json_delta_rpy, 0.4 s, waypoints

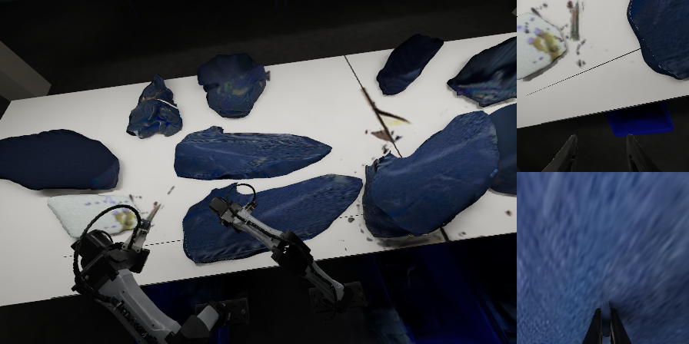R 348 133 30, 12 3 -99, -81 -58 -12, 9. L 234 450 262, 26 26 -93, -35 -87 -34, 46. Camera 119 14 967, 45 -1 -89, -13 -99 -6

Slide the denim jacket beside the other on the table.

{"right": {"position": {"x": -3.3, "y": 38.7, "z": 17.7}, "rotation": {"roll": 6.1, "pitch": -1.5, "yaw": 0.5}, "grip": 0.00}, "left": {"position": {"x": 0.1, "y": -0.1, "z": 0.0}, "rotation": {"roll": 0.0, "pitch": 0.1, "yaw": 0.0}, "grip": 0.51}}
